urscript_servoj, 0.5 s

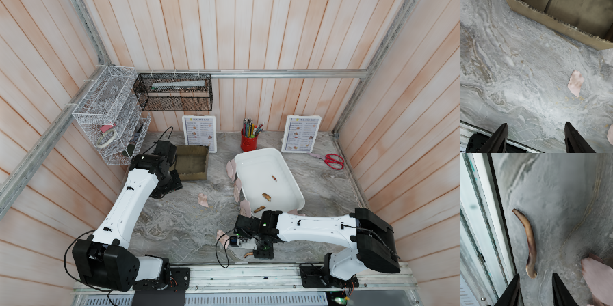R joints 71 91 58 -57 1 -15, 88 -59 59, 1 0 -100, 100 -7 1, 35. L joints -9 78 76 -75 -8 -33, 267 284 193, 23 11 -97, 40 -91 -1, 58. Camera -110 52 879, 63 0 -78, -1 -100 -1
servoj([1.2326, 1.5821, 1.0078, -0.9935, 0.0210, -0.2679]) # right
rq_move(161) # right
servoj([-0.1615, 1.3621, 1.3285, -1.3171, -0.1410, -0.5731]) # left
rq_move(98) # left

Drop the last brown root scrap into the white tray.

servoj([1.2365, 1.5970, 0.9959, -0.9791, 0.0196, -0.2572]) # right
rq_move(159) # right
rq_move(95) # left
